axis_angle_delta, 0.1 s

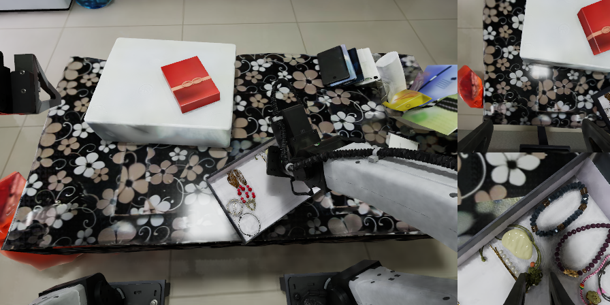R 293 -156 35, 43 -6 -90, -13 -99 1, 24. L 273 280 313, 45 1 -89, 4 -100 1, 94. Camera 52 0 566, 46 -3 -89, -4 -100 2

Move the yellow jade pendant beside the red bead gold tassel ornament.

right position: 0.2 0.1 -0.8; rotation: 0.04 -0.21 0.98 1.3; gripper: 2.3
left position: 0.0 0.0 0.0
